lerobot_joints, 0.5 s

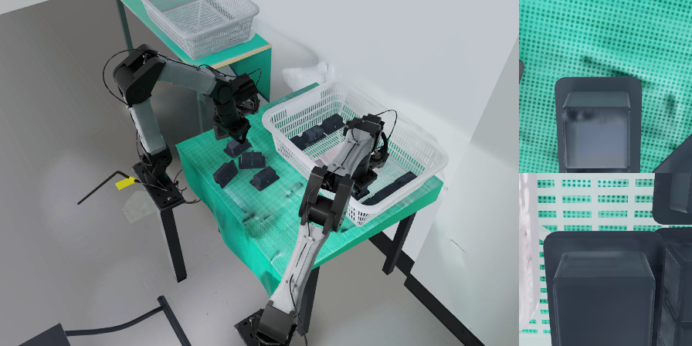R joints 29 144 137 -77 0 25, 445 -63 75, 9 6 -99, 7 -100 -5, 34. L joints -2 85 48 -40 -3 -14, 284 312 62, 23 5 -97, 21 -98 0, 52. Camera -263 -656 1124, 37 56 -74, 84 -55 0
{"right_j1.pos": 29.0, "right_j2.pos": 144.3, "right_j3.pos": 137.3, "right_j4.pos": -77.1, "right_j5.pos": -0.3, "right_j6.pos": 25.4, "right_grip.pos": 36, "left_j1.pos": -1.5, "left_j2.pos": 84.8, "left_j3.pos": 48.1, "left_j4.pos": -40.0, "left_j5.pos": -3.4, "left_j6.pos": -13.6, "left_grip.pos": 56}

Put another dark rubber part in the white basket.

{"right_j1.pos": 29.2, "right_j2.pos": 143.8, "right_j3.pos": 129.0, "right_j4.pos": -70.1, "right_j5.pos": -1.6, "right_j6.pos": 25.7, "right_grip.pos": 32, "left_j1.pos": -0.5, "left_j2.pos": 90.3, "left_j3.pos": 44.8, "left_j4.pos": -31.8, "left_j5.pos": -3.1, "left_j6.pos": -12.5, "left_grip.pos": 55}
